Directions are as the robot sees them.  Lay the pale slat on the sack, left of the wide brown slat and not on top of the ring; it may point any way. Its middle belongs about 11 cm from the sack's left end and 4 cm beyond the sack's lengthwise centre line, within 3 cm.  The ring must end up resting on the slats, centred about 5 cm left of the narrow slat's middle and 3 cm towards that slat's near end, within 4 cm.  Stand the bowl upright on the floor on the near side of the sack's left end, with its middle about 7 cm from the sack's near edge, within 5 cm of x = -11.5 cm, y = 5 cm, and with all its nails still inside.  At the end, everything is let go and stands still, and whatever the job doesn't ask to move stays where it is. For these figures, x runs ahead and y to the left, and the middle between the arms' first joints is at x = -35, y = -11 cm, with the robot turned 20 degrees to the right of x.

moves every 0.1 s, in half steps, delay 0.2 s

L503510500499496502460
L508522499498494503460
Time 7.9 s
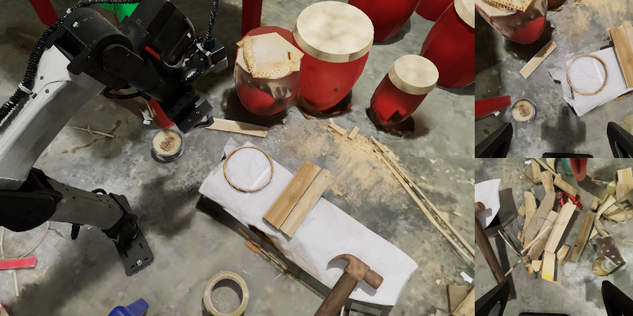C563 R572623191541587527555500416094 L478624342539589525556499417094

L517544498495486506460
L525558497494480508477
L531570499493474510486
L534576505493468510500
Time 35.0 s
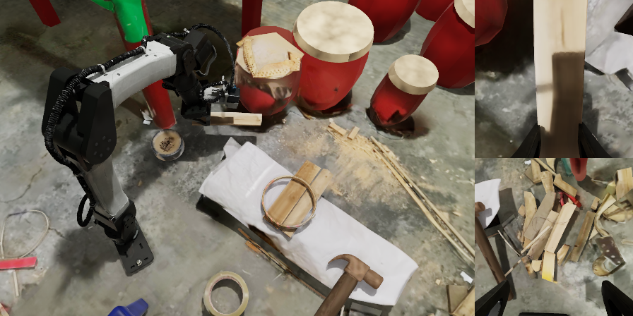C563 R572623191541587527555500416094 L475671367526597500505499400036

L508430380497450508490
L516456397497452508490
L520476417500454507490
L528490431504456505490
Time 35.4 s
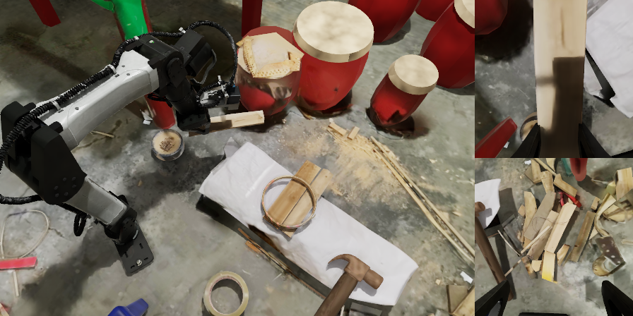C563 R572623191541587527555500416094 L479659349525597504524498403036

L536492439508460503490
L544492448510462500490
L553494457512462497490
L559498465515464494490
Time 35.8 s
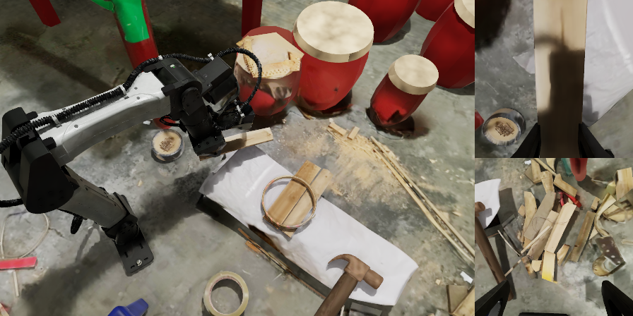C563 R572623191541587527555500416094 L485662335518598502537495407036

L562502472515466494490
L558502476514468495490
L551498483515470494490
L544488491516472492490
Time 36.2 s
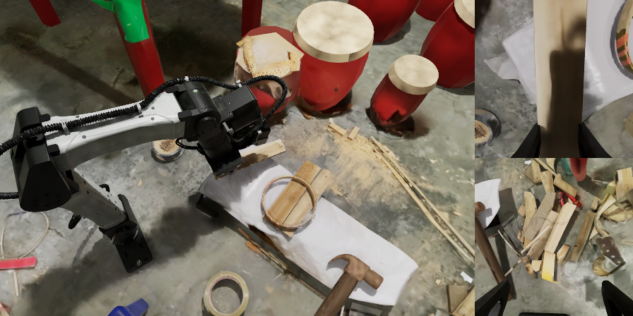C563 R572623191541587527555500416094 L494665326517599504547496412036

L540480497516476489490
L534476501514480491490
L533470503516482489490
L532464504516486489490
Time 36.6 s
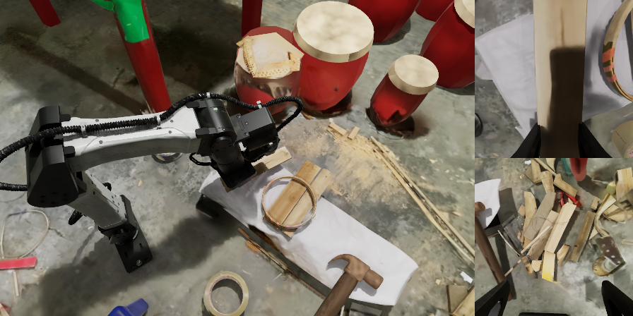C563 R572623191541587527555500416094 L498668321514599506555497416036

L532460504517488488490
L531460506516488489490
L524464508516490489490
L521464509514490491490
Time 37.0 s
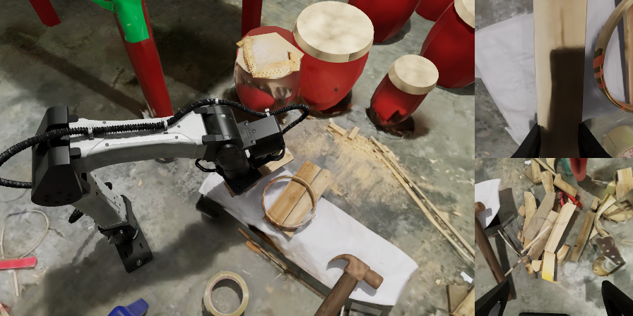C563 R572623191541587527555500416094 L501668319514599507558498419036

L520464507514490491490
L518464509514492491490
L514464511514494491490
L512466514513496492490
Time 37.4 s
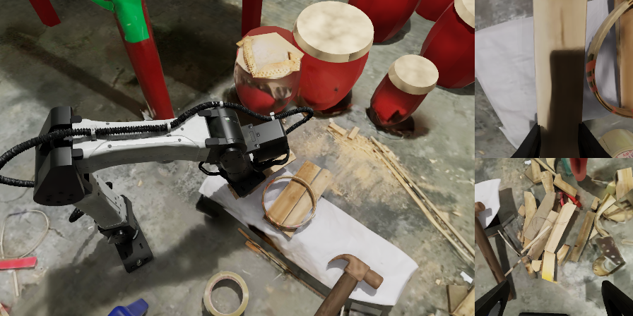C563 R572623191541587527555500416094 L502668318514599508561498421036

L512466514513496492490
L512466514513498492490
L510466513513498492490
L510466513513498492490
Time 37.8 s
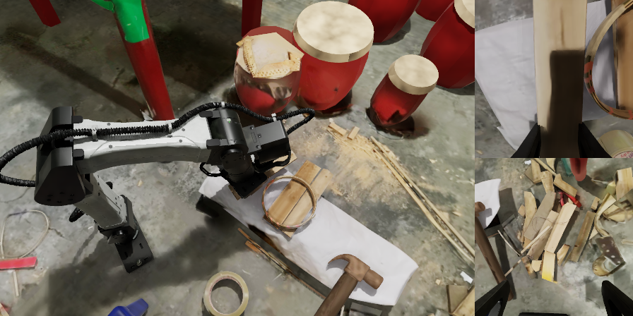C563 R572623191541587527555500416094 L502668318515599508561498421036

L510466513513498492490
L510466513513498492490
L510466513513498492490
L509470512510498493490
L501478508509498494490
L498486506505498496490
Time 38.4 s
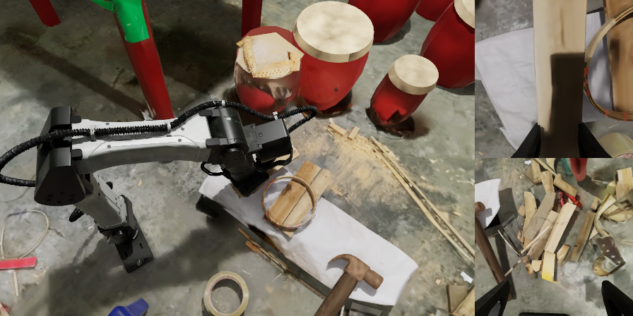C563 R572623191541587527555500416094 L504665319517598512562499421036

L498488503
L497488500
L497488500
L497488500
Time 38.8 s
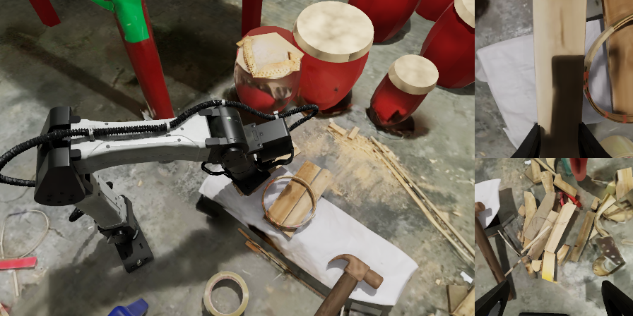C563 R572623191541587527555500416094 L504665320517598514562500422036

L497488500
L497488500
L497488500
L498488499
L498490499
L498494499
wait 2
L500510500
